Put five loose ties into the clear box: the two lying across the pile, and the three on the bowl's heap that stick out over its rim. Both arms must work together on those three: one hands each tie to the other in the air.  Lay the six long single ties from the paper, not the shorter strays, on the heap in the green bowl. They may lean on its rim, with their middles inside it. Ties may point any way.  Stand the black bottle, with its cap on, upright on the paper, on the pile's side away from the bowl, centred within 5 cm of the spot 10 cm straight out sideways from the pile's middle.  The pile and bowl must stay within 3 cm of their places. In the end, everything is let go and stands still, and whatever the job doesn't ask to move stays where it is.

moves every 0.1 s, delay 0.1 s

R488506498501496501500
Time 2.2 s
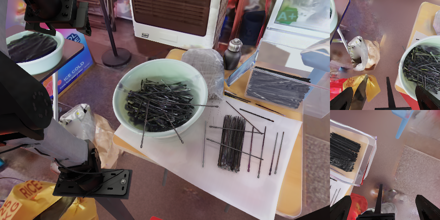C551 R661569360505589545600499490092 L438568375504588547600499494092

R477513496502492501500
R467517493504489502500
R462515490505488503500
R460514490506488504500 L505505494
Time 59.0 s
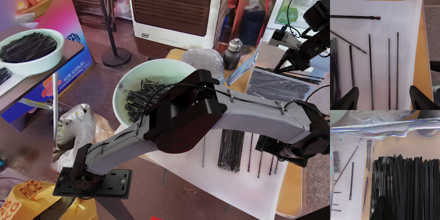C551 R594618390447584510545518587002 L579636326522587543589500455076

hold
R501499500501500500516 L502509502
R501498500501500500516 L503518504
R503486498500500500511 L503525505
R505475496 L499529505
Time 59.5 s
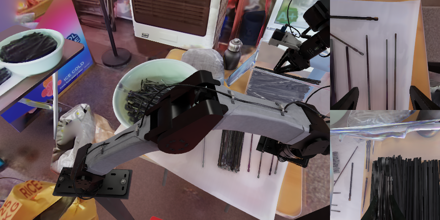C551 R594618390447584510545518587017 L581638327524587543589498455076

R507460494 L495524504
R507447497505500501500 L492519502500501503500
R507448499507500502500 L493514501
R509443496509500502500 L492511501500501503500
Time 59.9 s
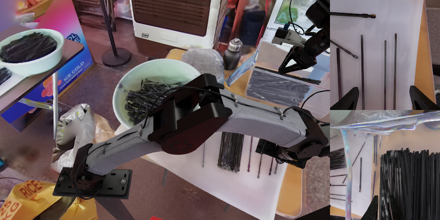C551 R596613386449586504546524586017 L582642328525587544590497456076

R511442490509499502500 L494506501
R509448490509499502500 L494506501
R511452488509499502533 L495505501
R513456482508499502533 L495504500
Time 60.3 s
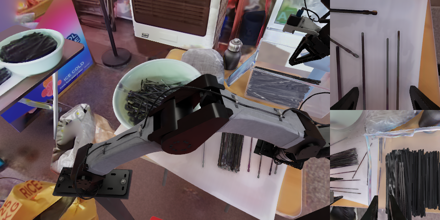C551 R598603383448585505547523586017 L581643328524587544590498456076

R511465487507499502516 L495504500
R507472494508499502500 L495504500
R504481497506498502500 L495505500500500502460
R503485498504498501500 L495506500500500502460
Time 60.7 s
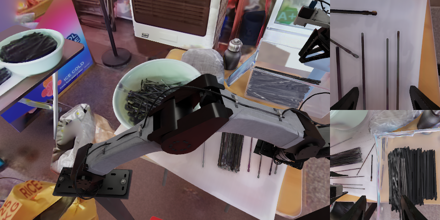C551 R600596379448585508547520586050 L581643328524586544589498455066

R503485498504499502500 L498505498499501501460
R502485499505499502500 L499505496498501501464
R501485500505499502500 L499505495497501501475
R500487499504499502500 L499505495497501501492
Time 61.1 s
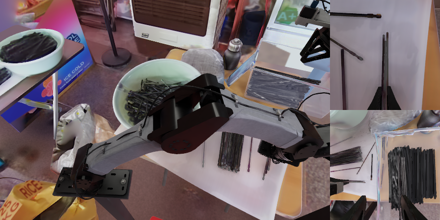C551 R601595379448585509546520586050 L580643329523586546590500456009

R499491500 L499505495497501501492
R499496499 L499505495498501501492
L499505495
L499505495
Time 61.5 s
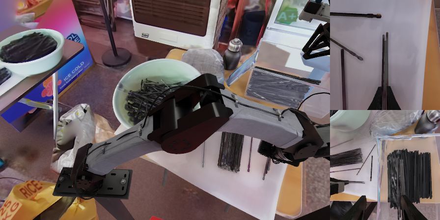C551 R601592379447584511545517587050 L580643329523586546590500456009

L495497497
L491489498
L486480499
L484472501
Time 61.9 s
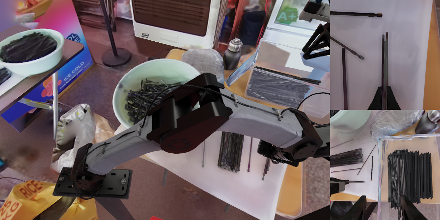C551 R601592379447584511545518587050 L579643329523586546590500456009

L487466503
L492464504
L496462506501500496492
L498461507502500495492
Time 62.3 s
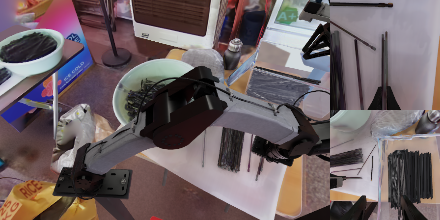C551 R601592379447584511545518587050 L574642328519589542589503455009

L499461507503500494492
L499462507503500495492
L499462507503500495492
L499463507503500495492
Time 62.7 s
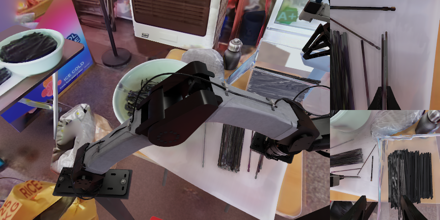C551 R601592379447584511545518587050 L572639328519589541589502455009

L500462507503500494492
L500464507504500495492
L501468507504500495492
L501471507504500495492
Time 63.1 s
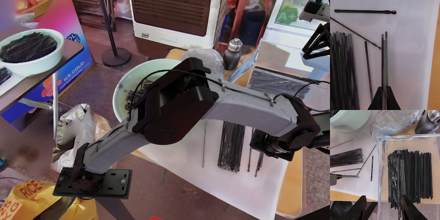C551 R601592379447584511545518587050 L572636328519589541589502455009

L502471506504500495492
L502470506504500494492
L503469507504499494492
L503473506503499495492
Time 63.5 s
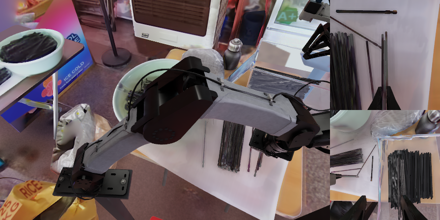C551 R601592379447584511545518587050 L571636328519589541589502454009

L503483506503499497492
L502493505
L502496503
L503497502
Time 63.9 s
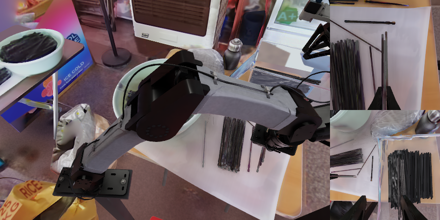C551 R601592379447584511545518587050 L571630330522588543589500455009

L503497501
L503499500
hold
L500503499
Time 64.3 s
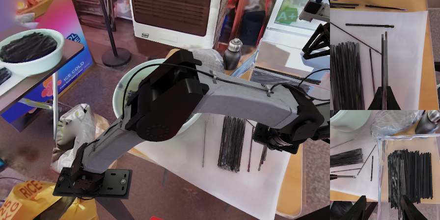C551 R601592379447584511545518587050 L572628330523587544589499455009

L500503499
L500503499
L500503500
L500504499
L499504499
L499504500
L499504500
L499504499
L499504500
L499504500
L499504499
L487493502
L475483504
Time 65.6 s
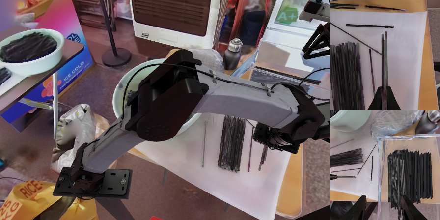C551 R601592379447584511545518587050 L572628330523587544589499455009

L460467507
L456446510500501496492
L454436510501501495492
L451440509500502496492
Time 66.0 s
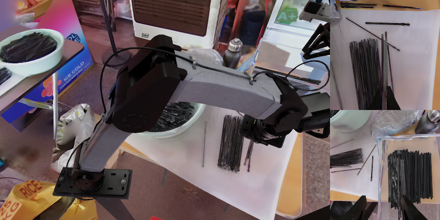C551 R601592379447584511545518587050 L560621333520587544590502456009

L450452508
L450461508
L454470508
L458475508
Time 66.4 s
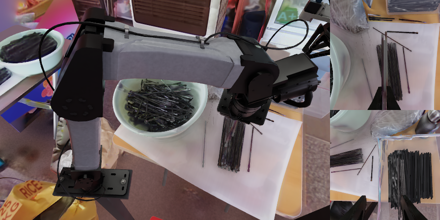C551 R601592379447584511545518587050 L545605337522586546590500456009

L458483510499503501492
L458488512499503501492
L458494514498503501492
L458497515498503501492
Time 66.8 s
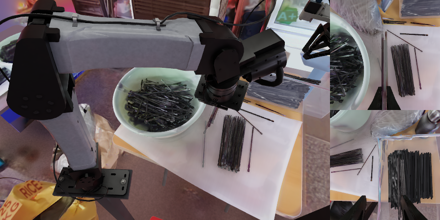C551 R601592379447584511545518587050 L533599342522586546590500457009

L461503516498504500492
L464507516499505500492
L466512516498505500492
L467515516498505500492
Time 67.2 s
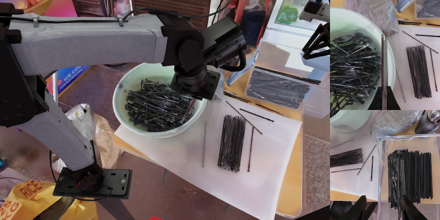C551 R601592379447584511545518587050 L518600351521586546591500458009

L469518516498506500492
L470519516498506500492
L471519515498506500492
L471520515498507500492
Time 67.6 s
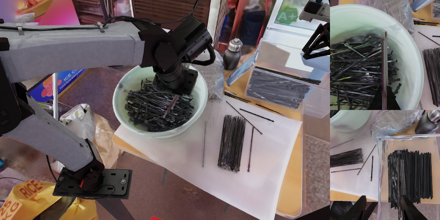C551 R601592379447584511545518587050 L507606360520586547591500459009

L475523512498507500492
L479526509498507500492
L489528501498507500492
L496528495498506499492
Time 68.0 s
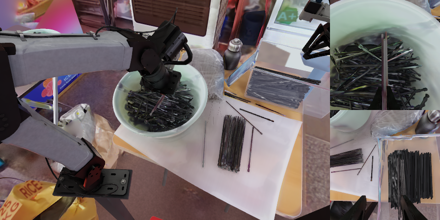C551 R601592379447584511545518587050 L498614367520586547591501458009

L500518492498505499492
L500511492497504499492
L501504495498503499492
L501504495498503498492
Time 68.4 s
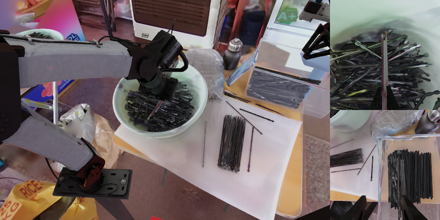C551 R601592379447584511545518587050 L497618367521586546590502456009

L501503495498502498516
L501502494498502498516
L503486491498502499512
L505470489
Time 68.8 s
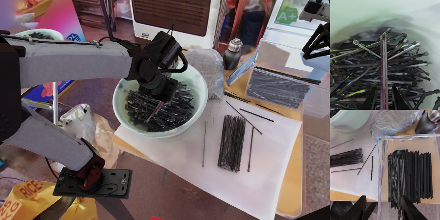C551 R601592379447584511545518587050 L497620366521587544589501455023

L520462487500500498500
L537457489501499495500
L543468486499497496500
L542481487498495498500
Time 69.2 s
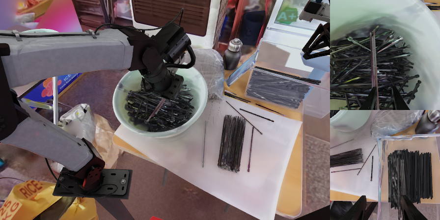C551 R601592379447584511545518587050 L502611360521589539588500452024

L541488485497494500500
L541488485497493500500
L542487486498493499500
L542488486498493499500
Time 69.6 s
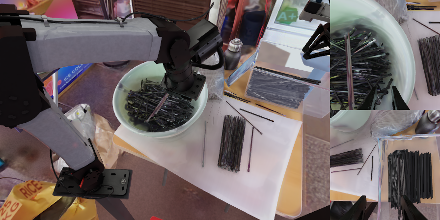C551 R601592379447584511545518587050 L513609355519592535588500452024

L542490485498493500500
L543492484498493500500
L543496484498493499500
L542500484498494499500
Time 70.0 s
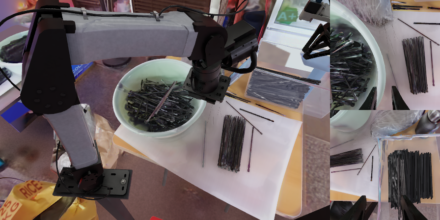C551 R601592379447584511545518587050 L526607349516594531589500455024

L540507484498494500500
L539513484498495500500
L537519484497495501500
L535522484496494501500
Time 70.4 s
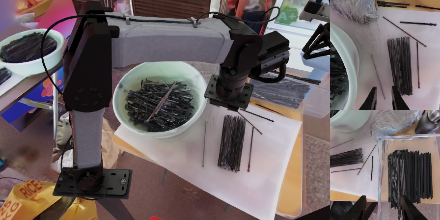C551 R601592379447584511545518587050 L540610344514595528591499457024

L534524483496495501500
L533526482495495501500
L532527481494496501500
L531529481494496501500
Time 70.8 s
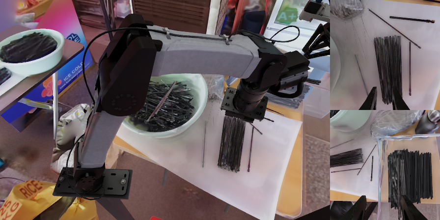C551 R601592379447584511545518587050 L550619341510596524592500461024

L522520484495497500500
L520518484496497500505
L520516485496497500505
L521518485497498500500
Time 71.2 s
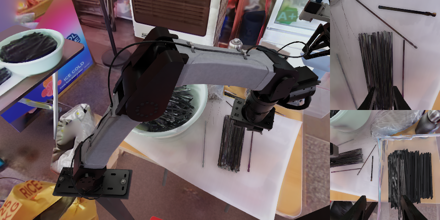C551 R601592379447584511545518587050 L556626338508598520593500463027

L515516487497498501500
L513514487497498501500
L513510489
L513510488
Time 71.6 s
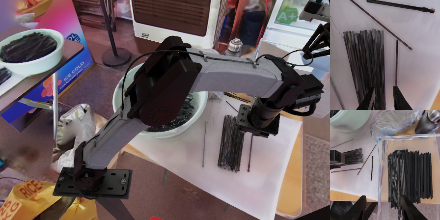C551 R601592379447584511545518587050 L560631336507598519593500464028

L511510488498499501500
L510510488
L511510489
L510510489498499500500
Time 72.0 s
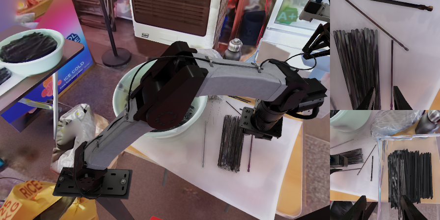C551 R601592379447584511545518587050 L563634335507598517594499465028

L509509489
L507507489
L506505490
L505504490
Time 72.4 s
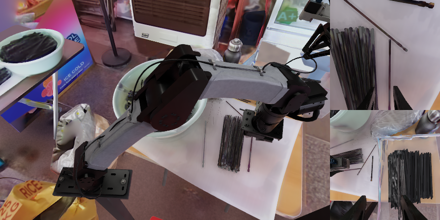C551 R601592379447584511545518587050 L564635335507598517594499465028

L505504491
L505504491
L504503492
L502502496
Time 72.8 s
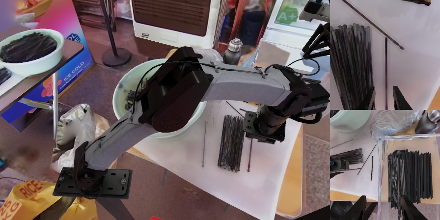C551 R601592379447584511545518587050 L565636333507598516594499465028

hold
hold
hold
hold
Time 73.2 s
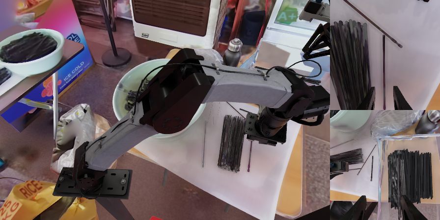C551 R601592379447584511545518587050 L566636332507598516594499465028

hold
L500511500
L500521499500501501500
L498528499
L494534498499500504500
L492527498499501504500
L492517498499500503500
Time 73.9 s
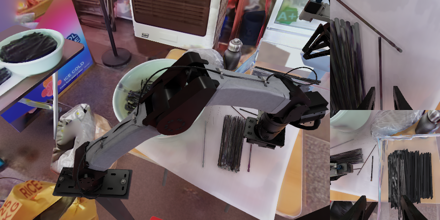C551 R601592379447584511545518587050 L567642332508598516594498465028

L494509498
L495506499
L495506499
L495506499
L495506499500500502472
